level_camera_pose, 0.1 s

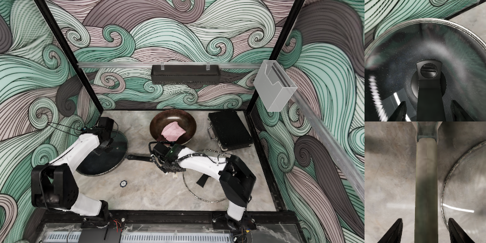R -43 773 355, -1 95 30, 100 -1 9, 59. L -454 729 456, -52 80 29, 48 0 88, 54. Camera 880, -1 76 65, 100 1 0
R489693339499595530600499509059 L387682364448580529548500588054

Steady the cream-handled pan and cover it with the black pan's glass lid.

R489693339499595530600499509056 L387682364448580529548500588051
